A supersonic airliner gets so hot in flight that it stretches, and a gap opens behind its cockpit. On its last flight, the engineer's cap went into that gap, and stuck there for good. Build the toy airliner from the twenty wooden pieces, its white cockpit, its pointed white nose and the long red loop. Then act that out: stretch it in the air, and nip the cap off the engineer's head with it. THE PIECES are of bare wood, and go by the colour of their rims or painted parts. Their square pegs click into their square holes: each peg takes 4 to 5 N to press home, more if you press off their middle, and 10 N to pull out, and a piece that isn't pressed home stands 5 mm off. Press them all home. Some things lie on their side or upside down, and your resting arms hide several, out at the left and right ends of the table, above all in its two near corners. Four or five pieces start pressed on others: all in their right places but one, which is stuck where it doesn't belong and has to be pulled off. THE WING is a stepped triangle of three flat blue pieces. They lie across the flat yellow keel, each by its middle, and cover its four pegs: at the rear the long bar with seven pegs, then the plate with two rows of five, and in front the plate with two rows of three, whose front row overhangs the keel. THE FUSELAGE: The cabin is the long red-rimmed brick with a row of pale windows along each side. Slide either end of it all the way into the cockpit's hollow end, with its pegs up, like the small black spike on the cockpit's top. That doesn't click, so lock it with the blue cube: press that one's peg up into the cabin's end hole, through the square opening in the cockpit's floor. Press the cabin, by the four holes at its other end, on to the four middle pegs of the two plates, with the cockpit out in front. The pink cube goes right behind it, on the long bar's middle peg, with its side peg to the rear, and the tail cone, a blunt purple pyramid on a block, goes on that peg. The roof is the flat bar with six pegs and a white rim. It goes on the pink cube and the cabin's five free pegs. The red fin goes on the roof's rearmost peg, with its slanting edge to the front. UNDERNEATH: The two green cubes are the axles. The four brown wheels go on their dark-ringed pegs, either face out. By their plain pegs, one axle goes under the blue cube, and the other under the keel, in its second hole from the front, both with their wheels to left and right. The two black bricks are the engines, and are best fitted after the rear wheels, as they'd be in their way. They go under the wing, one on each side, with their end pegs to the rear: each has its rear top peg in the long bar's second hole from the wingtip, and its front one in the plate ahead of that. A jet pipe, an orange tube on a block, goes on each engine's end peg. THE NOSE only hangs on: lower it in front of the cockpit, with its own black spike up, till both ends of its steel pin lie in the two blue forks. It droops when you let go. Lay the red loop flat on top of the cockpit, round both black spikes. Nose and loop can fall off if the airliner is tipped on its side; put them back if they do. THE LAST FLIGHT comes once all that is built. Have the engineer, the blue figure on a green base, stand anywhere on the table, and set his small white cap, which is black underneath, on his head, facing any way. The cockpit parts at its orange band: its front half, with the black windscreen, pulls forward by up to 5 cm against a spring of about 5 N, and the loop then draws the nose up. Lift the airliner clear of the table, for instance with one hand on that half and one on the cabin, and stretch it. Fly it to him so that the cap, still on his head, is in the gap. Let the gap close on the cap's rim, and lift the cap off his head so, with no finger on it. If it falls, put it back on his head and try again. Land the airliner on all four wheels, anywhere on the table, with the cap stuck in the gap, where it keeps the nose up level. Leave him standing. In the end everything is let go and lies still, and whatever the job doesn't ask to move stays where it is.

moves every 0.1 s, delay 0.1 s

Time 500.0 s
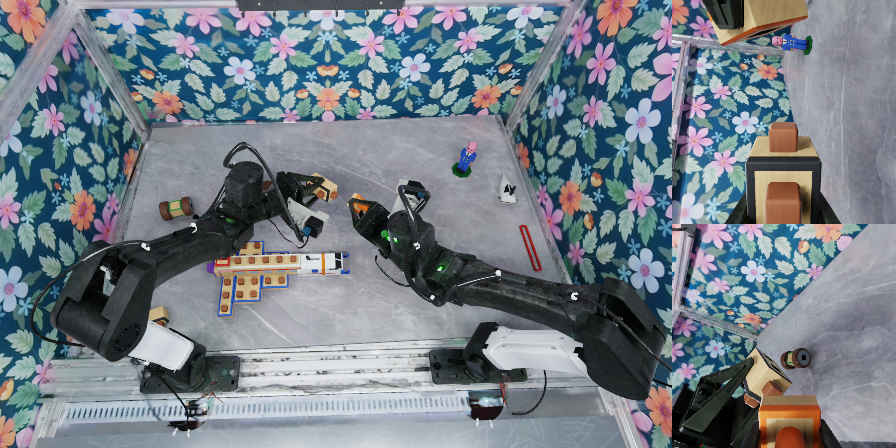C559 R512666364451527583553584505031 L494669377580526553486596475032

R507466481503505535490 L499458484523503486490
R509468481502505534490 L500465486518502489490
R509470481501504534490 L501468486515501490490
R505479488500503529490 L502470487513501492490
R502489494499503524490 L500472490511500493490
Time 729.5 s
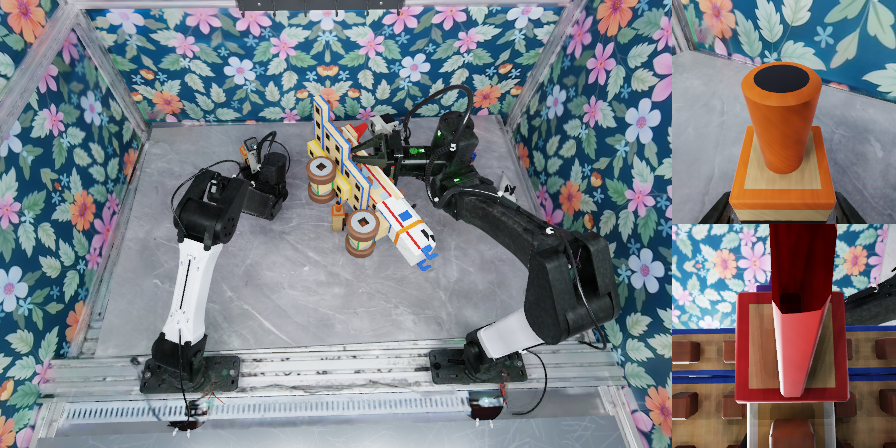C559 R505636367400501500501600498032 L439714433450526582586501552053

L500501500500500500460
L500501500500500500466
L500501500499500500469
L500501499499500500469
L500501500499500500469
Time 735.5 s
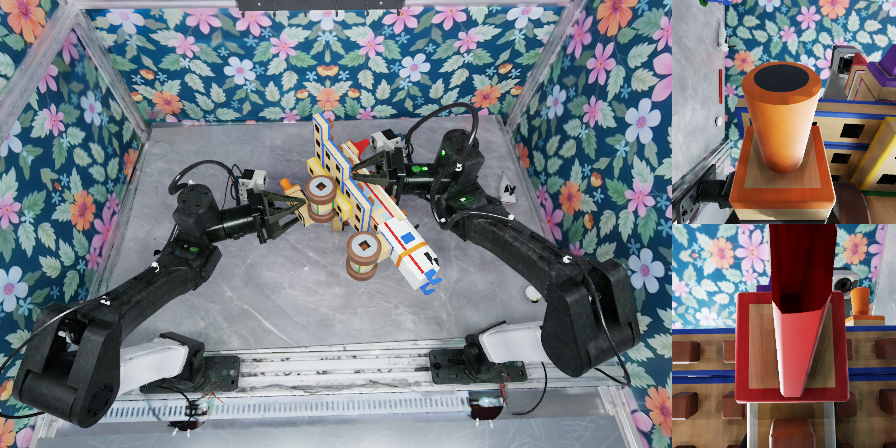C559 R505637357400501500501600497032 L486656354595503530501400505032

L503486498506500498490
L502486497506500498490
L502487497506500498490
L502487497506500498490
L502487497506500498490
L502487496506500498490
L502487496506500498490
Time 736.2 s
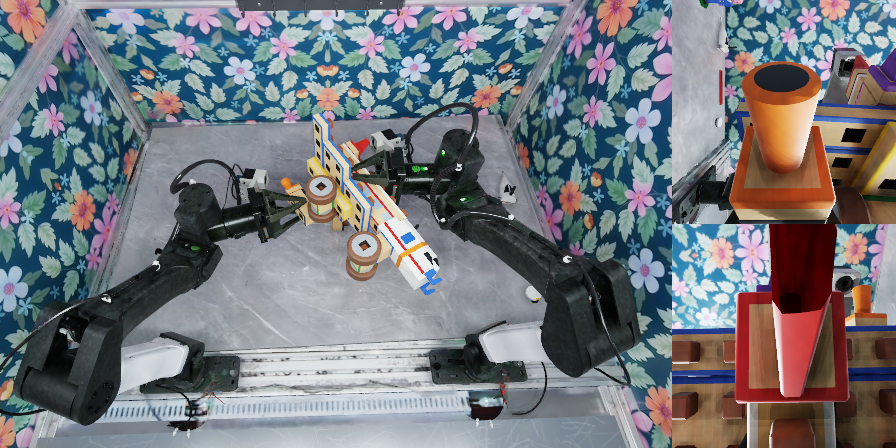C559 R505637357400501500501600497032 L486656355595503530501400506032

L501487497506500498490
L501487497506500498490
L501487497505500498490
L501488497505500498490
L501488497505500498490
L501488497505500498490
L501488497505500498490
L501488497505501498490
L500488497505501498490
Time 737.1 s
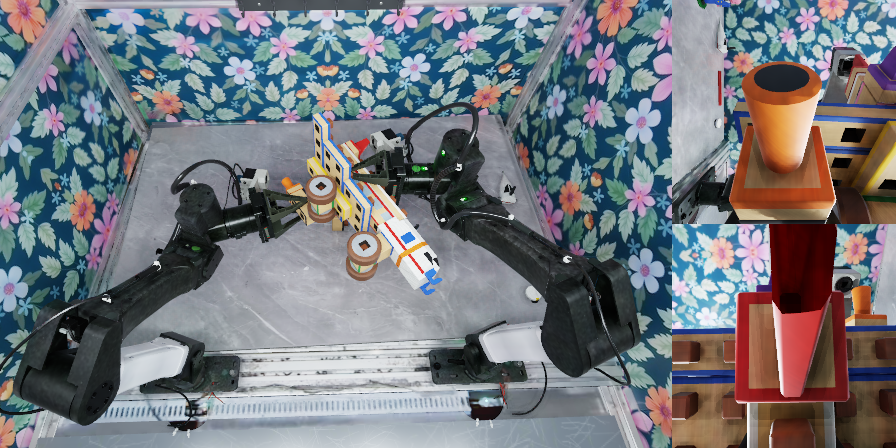C559 R505637357400501500501600497032 L487655355595502530501400504032

L500490497504500498490
L499492497503500499490
L499494497
L499495497
L500496498
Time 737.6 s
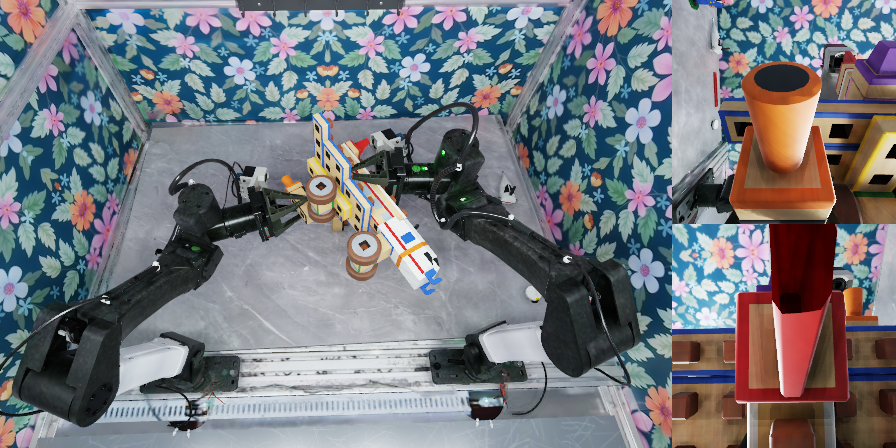C559 R505636357400501500501600497032 L487654354595500530500400502032

L500496498
L500496498
L500496498
L500496498
L501495499502501499490
L503495500503503498490
L504496501503503498490
L506498503
L506501502
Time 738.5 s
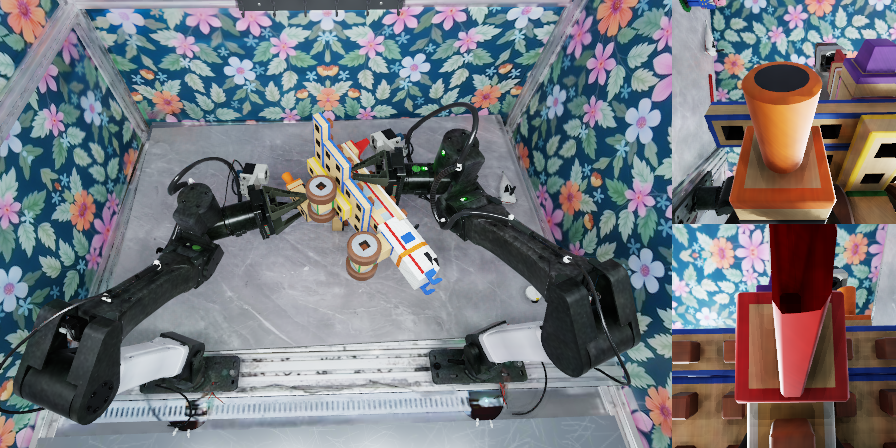C559 R505636357400501500501600497032 L487652355595498530499400498032

L506501502
L505501502
L504502503
L503502503
L503503503
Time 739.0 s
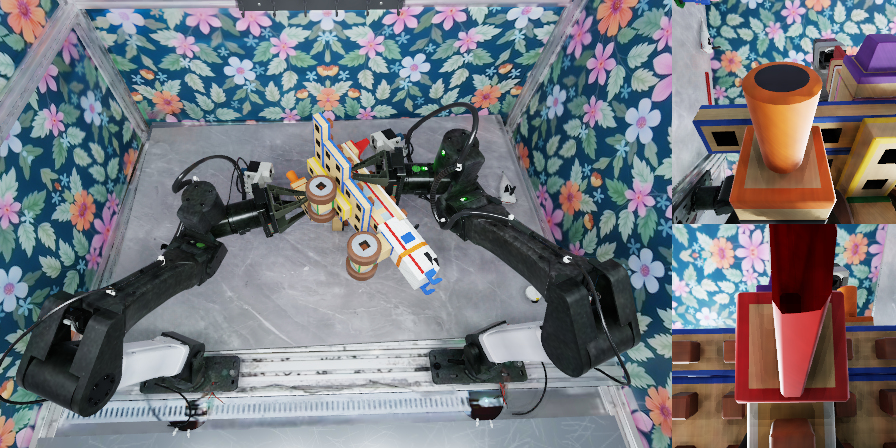C559 R505636357400501500501600497032 L489651355596497528498400497032

L502503502
L502503502
L501503502
L501503502
L501503502
L501503502
L501503502
L501503502
L500502501
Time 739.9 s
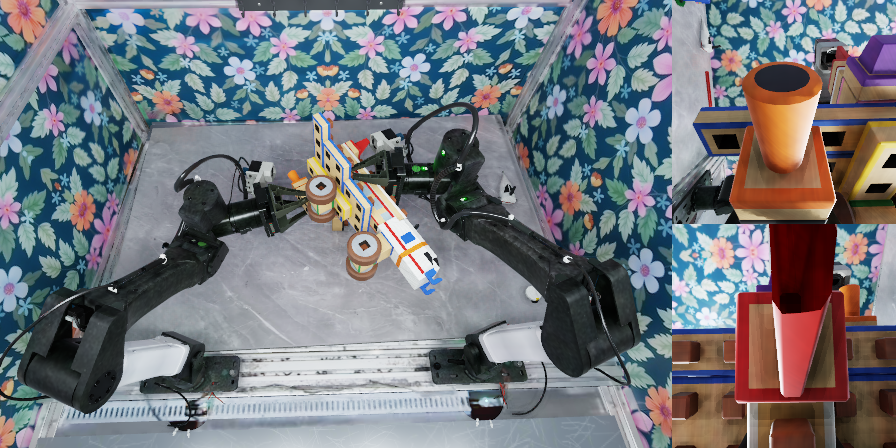C559 R505636357400501500501600497032 L490652355596498527498400498032

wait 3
R498500498
R497500496500499500490
R495500495500498500490
R495500494
R495500494500498500490
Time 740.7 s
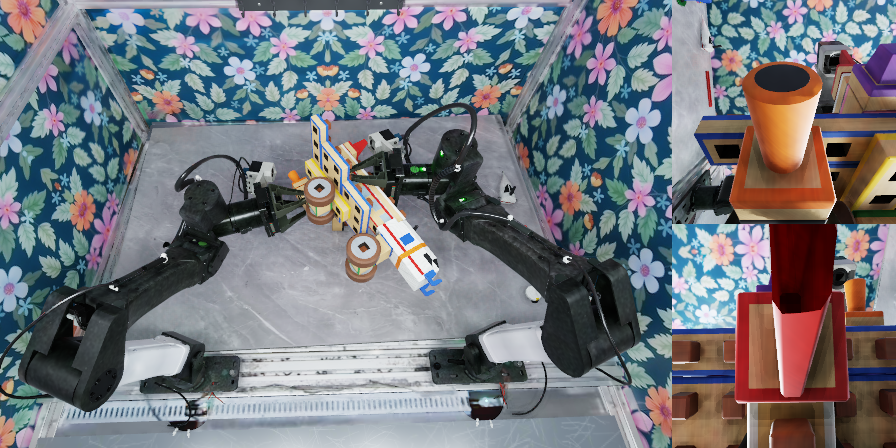C559 R504636356400501499501600498032 L490652356596498527498400499032

R495500494500497500490
R496501494
R497501495
R499501497500499500490
R501501500
R501501500500500500490
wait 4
R498501492499496500490 L502500502499498501490
R495501485498492499490 L504500504499497501490
R496501485498492499490 L504500504500497501490
R494501480497490499490 L505500505499497501490
